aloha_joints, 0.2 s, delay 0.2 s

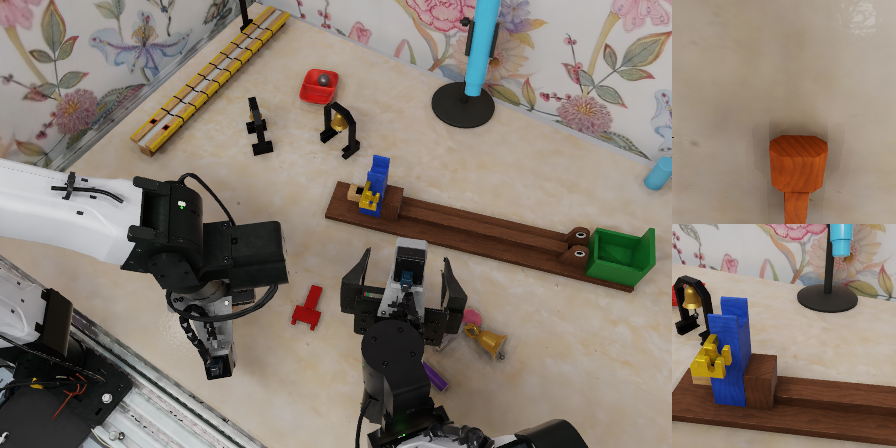R joints 53 100 26 65 30 3, 315 -30 123, 92 38 -13, 39 -92 2, 93. L joints -50 81 48 -55 -20 89, 188 170 60, 29 20 -94, -66 75 -4, 46. Camera -7 -140 714, 46 30 -83, 54 -84 -1
[-0.873, 1.407, 0.836, -0.961, -0.348, 1.551, 0.49, 0.926, 1.741, 0.454, 1.142, 0.516, 0.060, 1.00]

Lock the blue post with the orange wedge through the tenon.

[-0.865, 1.466, 0.746, -0.823, -0.349, 1.560, 0.50, 0.926, 1.741, 0.454, 1.142, 0.516, 0.060, 1.00]
